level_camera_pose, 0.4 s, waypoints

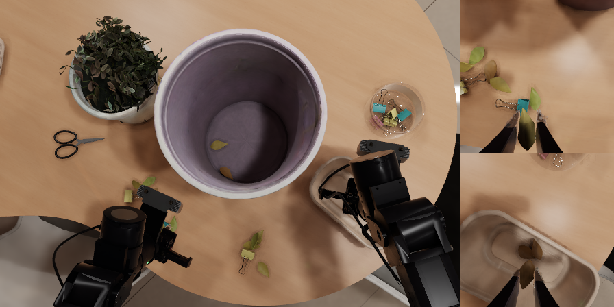R 181 777 30, 5 97 22, 98 -1 -20, 15. L -196 795 -31, 15 94 31, 91 -1 -41, 17. Camera 857, -8 99 14, 100 8 0
R545694258505597522598499480015 L451699242515594531591499459017

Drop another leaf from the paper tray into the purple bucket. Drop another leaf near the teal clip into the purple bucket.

R539658256484583554599515506000 L455661247531581549587497451000
